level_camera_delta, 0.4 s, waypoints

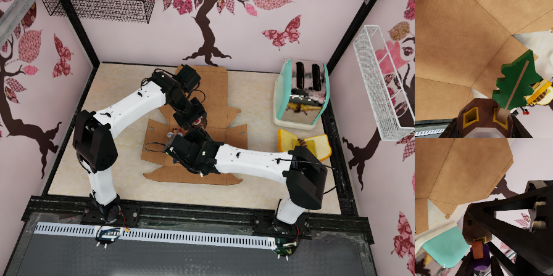R -8 719 445, 8 43 90, -63 -68 38, 17. L -15 744 486, 46 89 0, 77 -40 49, 48. Camera 915, 2 87 50, 100 -2 0

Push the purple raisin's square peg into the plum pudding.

R499500503491502498496 L507501484493504497493
